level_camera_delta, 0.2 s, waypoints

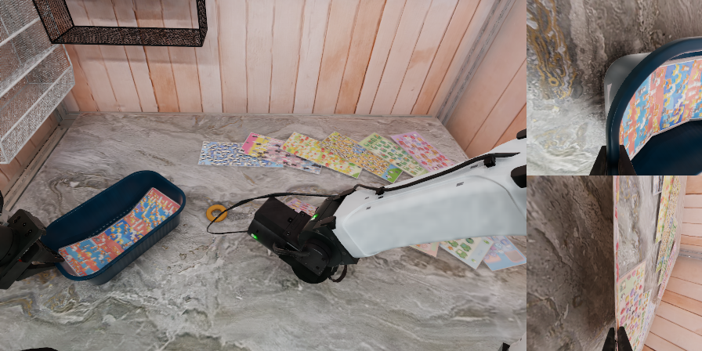R 153 479 348, 40 57 72, 28 -82 50, 2. L -332 470 265, 27 91 31, 57 -42 71, 8. Camera 534, 2 70 71, 100 -4 0

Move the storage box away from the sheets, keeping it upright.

R497519495491498504538 L497501502500498501522
